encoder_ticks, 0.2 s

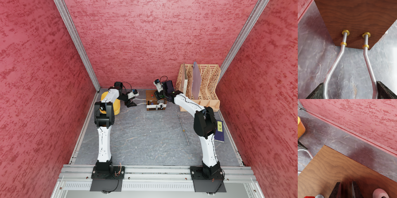R joints 28 127 108 -20 -6 -4, 537 -1 166, 64 45 -62, 58 -82 0, 17. L joints -1 137 115 -53 44 69, 513 177 80, 17 -70 -69, -97 -24 0, 77. Camera -119 63 891, 63 -1 -77, 0 -100 1
2369,3489,3275,1821,1982,1999,17,2039,3608,3359,1449,2553,2830,77

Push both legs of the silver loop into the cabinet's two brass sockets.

2370,3492,3266,1816,1984,1999,16,2031,3610,3365,1450,2553,2832,37
